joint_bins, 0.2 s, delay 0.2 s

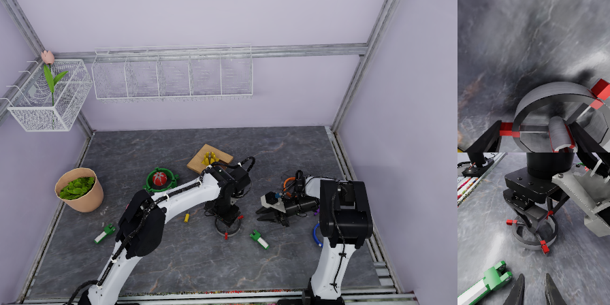R joints -4 112 59 -55 -64 -110, 283 -171 56, -5 91 -42, 100 6 0, 22. L joints -50 135 113 -69 -1 -11, 294 -42 22, 0 1 -100, -62 -78 -1, 69. Camera -106 -60 888, 63 -1 -78, -2 -100 -1

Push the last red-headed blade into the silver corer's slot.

128 128 128 128 128 128 61 128 130 133 126 128 156 186
